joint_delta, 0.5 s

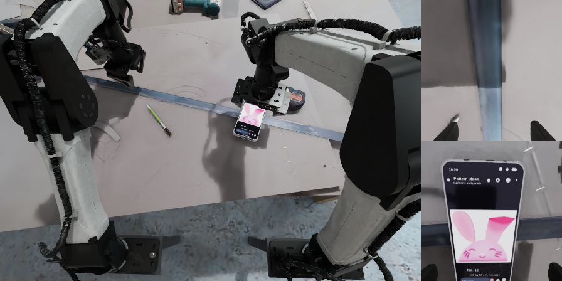R joints 18 116 87 -58 4 35, 377 -120 63, 7 -5 -100, -30 -95 2, 94. L joints 2 140 127 -76 0 -71, 480 251 67, 2 0 -100, 96 -28 2, 62. Camera 56 0 564, 40 2 -92, 2 -100 -2

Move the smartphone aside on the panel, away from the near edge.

R514475495506508523501 L504520544462499488501
